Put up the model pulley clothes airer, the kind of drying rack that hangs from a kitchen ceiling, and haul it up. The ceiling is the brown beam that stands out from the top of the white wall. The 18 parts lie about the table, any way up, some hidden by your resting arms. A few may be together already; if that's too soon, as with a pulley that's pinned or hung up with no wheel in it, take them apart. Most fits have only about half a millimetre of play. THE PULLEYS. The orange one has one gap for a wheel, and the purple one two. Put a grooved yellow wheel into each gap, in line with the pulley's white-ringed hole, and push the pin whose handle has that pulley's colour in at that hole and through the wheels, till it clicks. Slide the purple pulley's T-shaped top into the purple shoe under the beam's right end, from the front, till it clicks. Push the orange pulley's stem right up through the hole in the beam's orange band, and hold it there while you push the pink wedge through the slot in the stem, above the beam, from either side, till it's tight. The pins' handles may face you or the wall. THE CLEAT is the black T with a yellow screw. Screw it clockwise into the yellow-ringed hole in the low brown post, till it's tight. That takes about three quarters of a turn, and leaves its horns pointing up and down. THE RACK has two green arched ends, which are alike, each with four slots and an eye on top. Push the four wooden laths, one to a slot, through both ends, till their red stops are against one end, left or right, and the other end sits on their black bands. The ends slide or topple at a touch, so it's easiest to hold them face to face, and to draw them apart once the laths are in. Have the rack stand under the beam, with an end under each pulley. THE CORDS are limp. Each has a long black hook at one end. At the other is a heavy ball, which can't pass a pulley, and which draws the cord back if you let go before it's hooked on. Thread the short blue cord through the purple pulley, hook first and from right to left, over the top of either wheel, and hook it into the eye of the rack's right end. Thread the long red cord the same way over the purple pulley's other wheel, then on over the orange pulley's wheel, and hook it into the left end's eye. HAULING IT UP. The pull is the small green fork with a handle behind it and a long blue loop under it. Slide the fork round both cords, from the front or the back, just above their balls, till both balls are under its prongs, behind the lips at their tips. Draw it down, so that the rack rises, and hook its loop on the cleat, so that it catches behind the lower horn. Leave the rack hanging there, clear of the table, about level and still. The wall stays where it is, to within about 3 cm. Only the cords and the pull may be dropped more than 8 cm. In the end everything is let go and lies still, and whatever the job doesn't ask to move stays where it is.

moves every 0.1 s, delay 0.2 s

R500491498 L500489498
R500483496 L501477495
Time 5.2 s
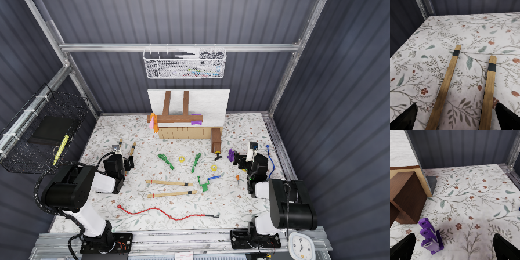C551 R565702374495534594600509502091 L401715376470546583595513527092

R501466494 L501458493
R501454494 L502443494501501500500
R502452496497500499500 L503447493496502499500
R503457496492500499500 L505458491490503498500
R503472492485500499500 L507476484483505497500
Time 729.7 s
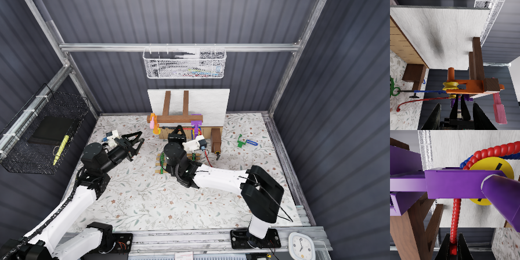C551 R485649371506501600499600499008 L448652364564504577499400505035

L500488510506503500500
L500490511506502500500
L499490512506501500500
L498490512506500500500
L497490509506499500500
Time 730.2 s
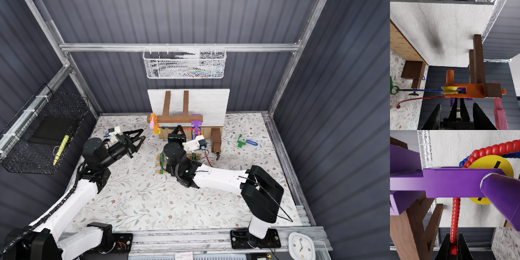C551 R485649371506501600499600499008 L449651366568503574499400505035

L497490506506499500500
L497490505506499500500
L496491505505499500500
L496491505505499500500
L497492505505499500500
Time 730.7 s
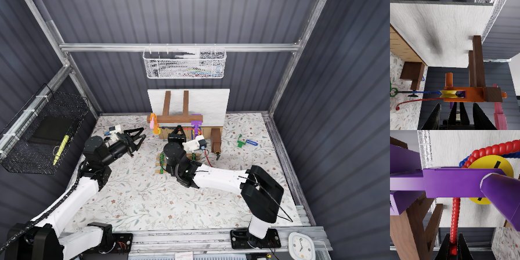C551 R485649371506501600499600499008 L449651367568502573499400504035

L498493504504500500500
L499495502
L499497501
hold
hold
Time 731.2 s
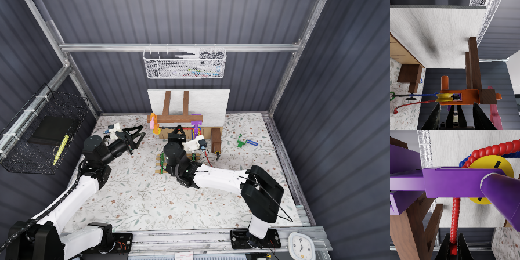C551 R485649371506501600499600499008 L448649369568499574498400501035

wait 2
R498500500501499499493
R496500499501498499493
R494500499
R492501499
R492502500
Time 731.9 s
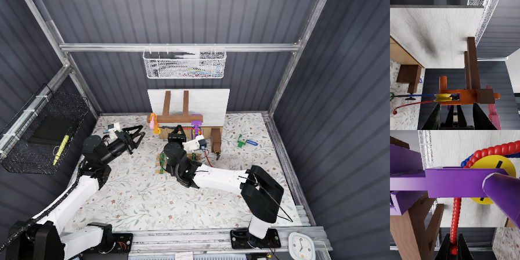C551 R485648371506500600499600500008 L448648369568499573499400500035

R491502499
R492502499
R494502498
R493501498
R492501498
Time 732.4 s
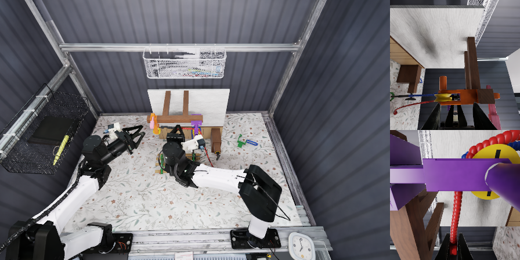C551 R484648372506500600499600500008 L448648369568499573499400499035

R490501499
R489503499
R488503499
R488503498
R488503498
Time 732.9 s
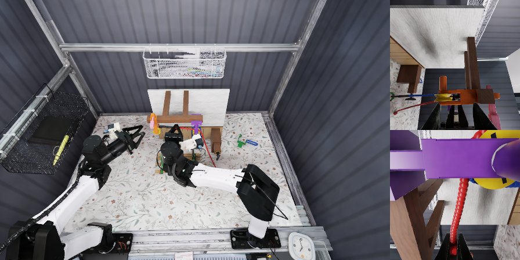C551 R481648372505500600498600500008 L448648369568499573499400499035

R488503498
R488502498
R487501498
R486500498
R487501498
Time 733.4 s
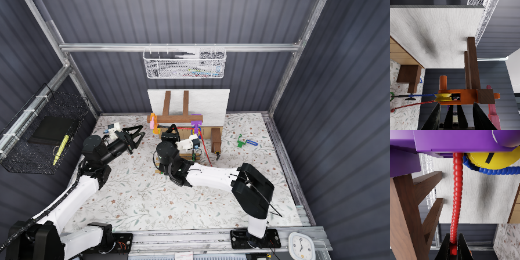C551 R478649373506500600499600500008 L448648369568499573499400500035

R488501498
R488501498
R489501498
R488501499
R488501498
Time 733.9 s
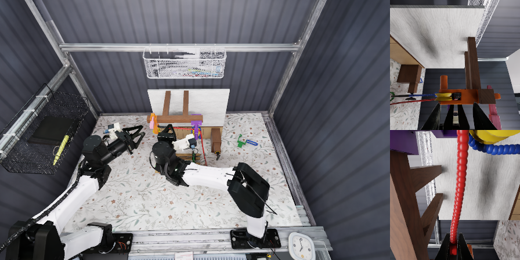C551 R475648373506500600499600500008 L448649369568499573499400500035

R488501498
R488501498
R488501498
R488501497
R487501497
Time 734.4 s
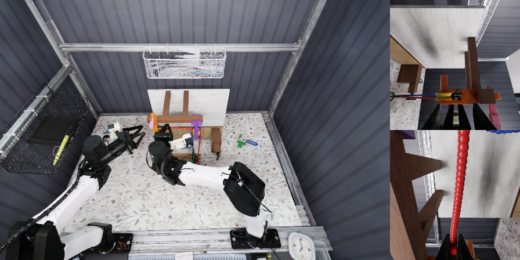C551 R472648373506500600499600500008 L448649369568499573499400500035

R487501497
R488501498
R491502498
R494504498
R496504497
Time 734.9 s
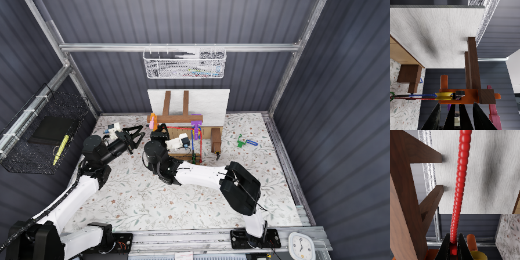C551 R469648373506499600498600501008 L448649369568499573499400500035

R496504497
R496504497
R496504497
R496503498
R497503499
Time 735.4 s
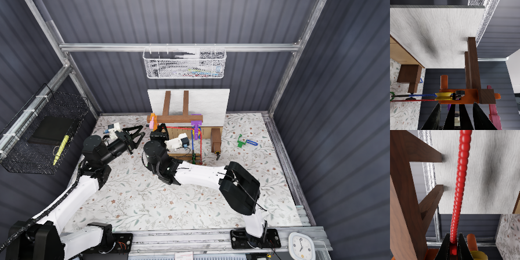C551 R468648373506499600498600501008 L448649369568499573499400500035

R498503500
R499503500
R500502500
hold
hold
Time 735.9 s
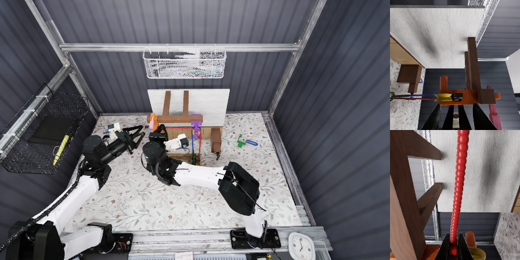C551 R467649373505500600500600500008 L448649369568499573499400500035

hold
hold
hold
hold
hold
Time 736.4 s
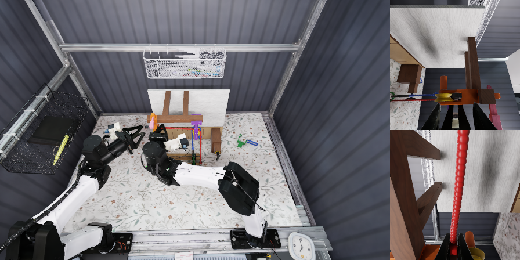C551 R467649373505500600500600500008 L448649369568499573499400500035

hold
L504500504
L507500508501502500500
L507499508
L507495508
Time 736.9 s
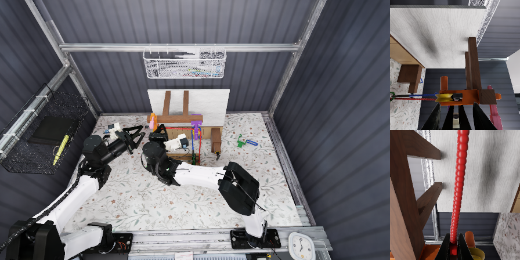C551 R467649373505500600500600500008 L449650370568500573499400502035

L508489505504501499500
L509486506505500499500
L508488505505500499500
R498500500 L508489505504500499500
L507490505504500499500
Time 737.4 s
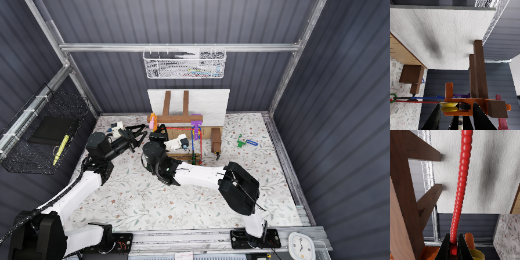C551 R468649373506500600500600500008 L451651373568502573499400503035

L506490504504500499500
L506490503504500499500
L506490503504500499500
L505489502504500499500
L504490501504500499500
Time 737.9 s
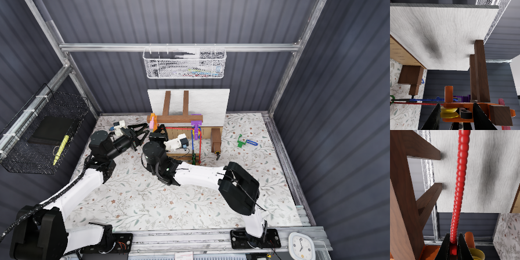C551 R468649373505500600500600500008 L452651374569502573499400503036

L503490500504500499500
L503490500504500499500
L503490500504500499464
L503491500504500499464
L502497500502500499486
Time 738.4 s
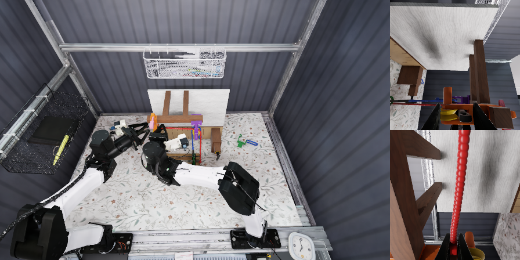C551 R467649373505500600502600500008 L452649375569500573499400501014

L502498500501500499488
L502498499501500499488
L501499499501500500488
hold
hold
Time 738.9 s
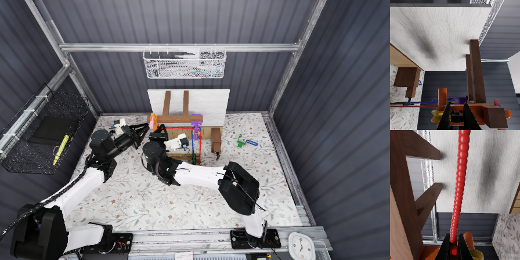C551 R468649373505500600501600500008 L453649375568499573499400500013

hold
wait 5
R499500499500500500519
R499500499500500500519
R499500500500500500515
R501501502 L498504500
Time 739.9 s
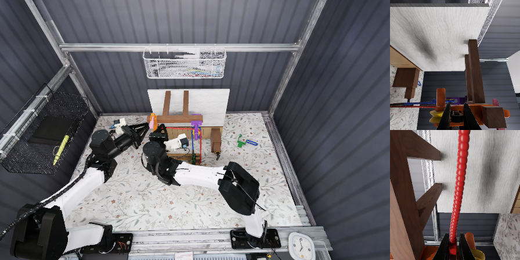C551 R467649372505500600499600500025 L453648375568497573498400498013

R502501502 L498504501
R501501502 L498504501
R501501501 L498504501
L499504500
R501501496 L500504500
R501501492 L500504500
R501501485 L500504500
R501502478 L500503500
R502501474
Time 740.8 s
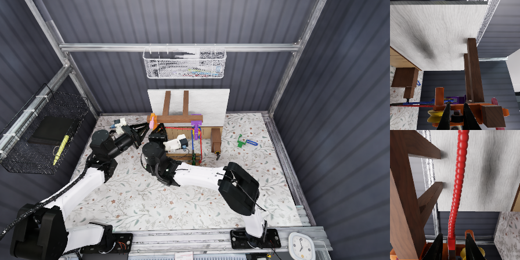C551 R467649371505499600499600501025 L453648375569498573499400498013

R504498473
R497492475501495501507 L498500500
R492489479501490502507 L496500500
R480489477501482502500 L493500500
R468491472501475502500 L490499500
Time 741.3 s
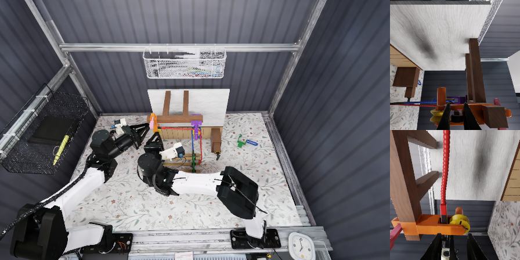C551 R462652362498501600502600499032 L453649375569499573499400499013

R466493477501474502500 L487499500
R469494486500475502500 L485498500
R483494502500483502500 L483498500
R493493511500490502500 L482497499
R501493512500496501500 L482497499
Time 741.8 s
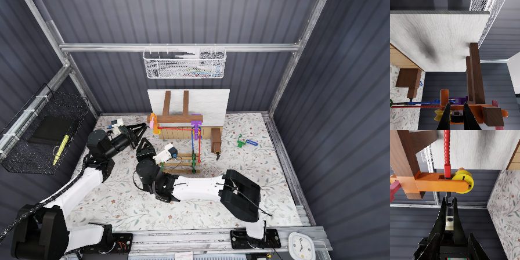C551 R450652355471500596501600500032 L449649375568499573499400500013

R504492509 L481497498
R503492503 L482497498
R503491502 L483497498
R504490501 L488497492501500500490
R504490501 L491498486501497500490
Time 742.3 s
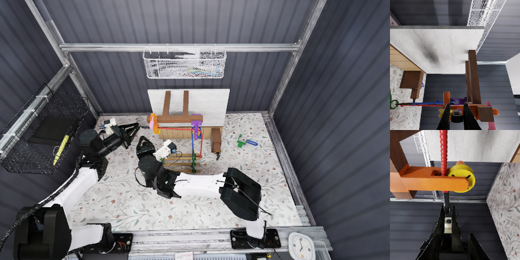C551 R448653358465501594501600499032 L440650376568499574499400500013

R504490501 L495499482501496500490
R504490501501501503500 L495498481501495500490
R504490501501501503500 L497501483500497500490
R504490500 L499501484500498500490
R503491501 L500501486
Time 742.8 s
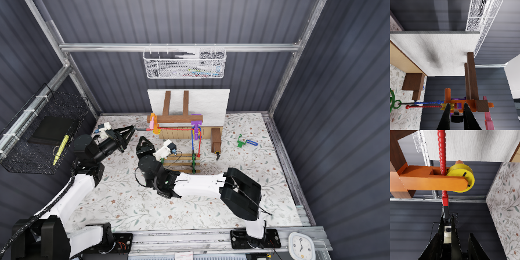C551 R448653358465502594502600499032 L437650371562499578499400500013

R502494501 L499500489500499500490
R501498501 L499500494
L499500497
L500500498
L500499498
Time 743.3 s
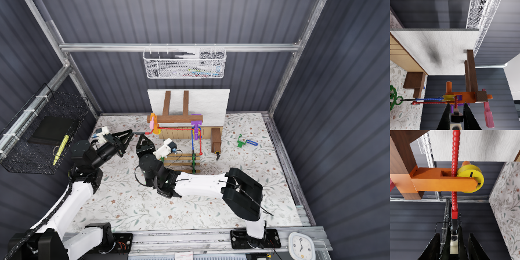C551 R449650358465500594500600500032 L437650367562499579499400500013

L500499498
L500499498
L500498499
R500502500 L500499499
R500503500
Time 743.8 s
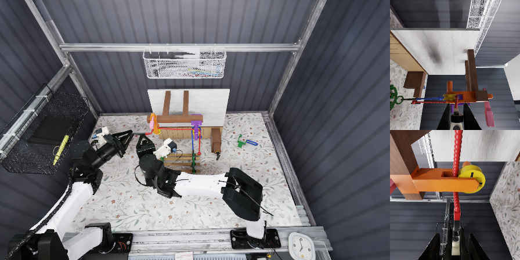C551 R449650358465500594499600500032 L437651367562499579499400500013

R500503500
R500503500
R500503500
R500503500
R500503500
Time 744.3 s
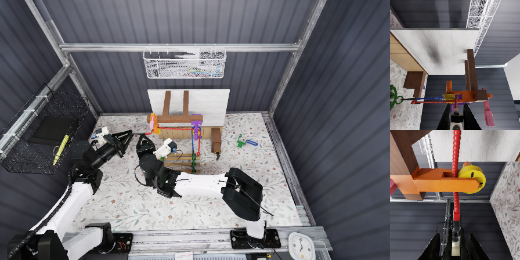C551 R449650358465500594499600500032 L437650367562499579499400500013

R500503500
R500502500
R500503500
R500503500
R500502500
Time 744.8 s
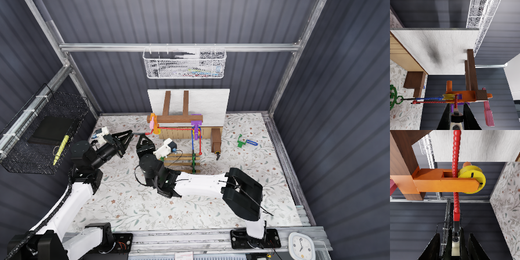C551 R449650358465500594499600500032 L437650367562499579499400500013

R500502500
R500503500
R500502500
R500502500
R500502500
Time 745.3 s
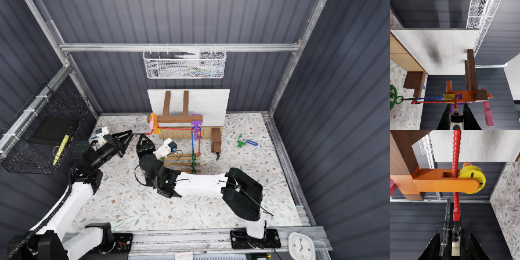C551 R449650358465500594499600500032 L437650367562499579499400500013

R500502500
hold
hold
hold
hold
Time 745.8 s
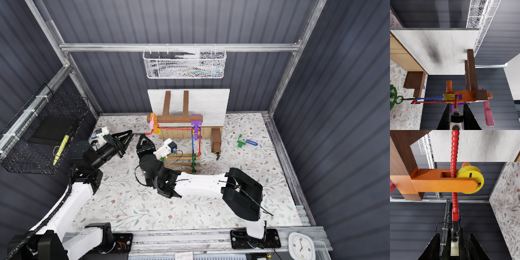C551 R449650358465500594499600500032 L437650367562499579499400500013

hold
R498501505500502500500
R496502510500504500500
R496502510500504500500
R493501511
R492500510
R491498510500500500500
R492499508
R492501507
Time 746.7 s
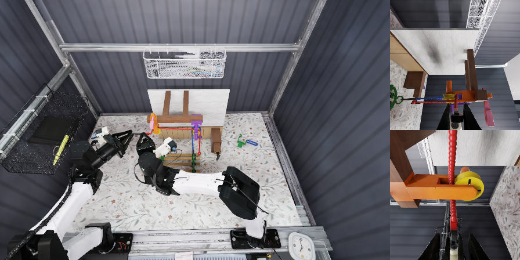C551 R449650362469499595498600500032 L437650367562499579499400500013

R491503508
R489504508
R489504507
R490504504499497498500
R490503502499497498500
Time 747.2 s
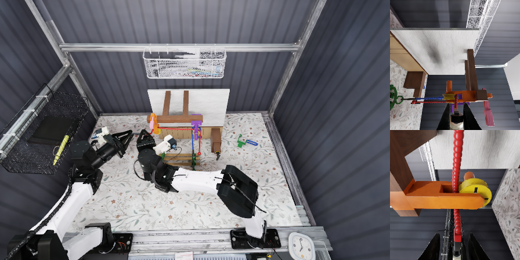C551 R449650365471499596498600500032 L437650367562499579499400500013

R490503501499497499500
R491502501
R491501501500498499468
R493502501500498499468
R495502500500499499488
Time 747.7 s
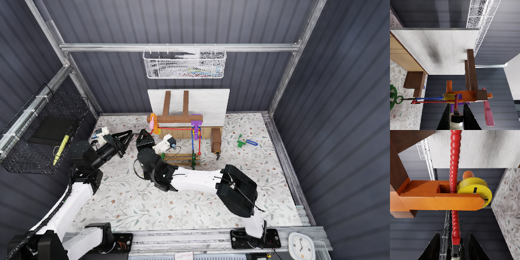C551 R448650365469500595498600500013 L437650367562499579499400499013

R497500500500499500493
R497500500500499500493
R498500499500499500493
hold
hold
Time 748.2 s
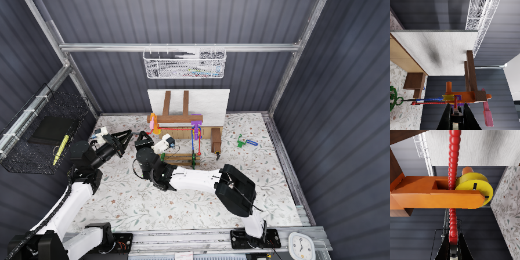C551 R447651365469500595499600500008 L436650367561499579499400499013

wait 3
L501500500500500500519
L501500500500500500519
L501500500500500500516
hold
R502500501 L498499501
R502500501 L498500501
R502500501 L498500501
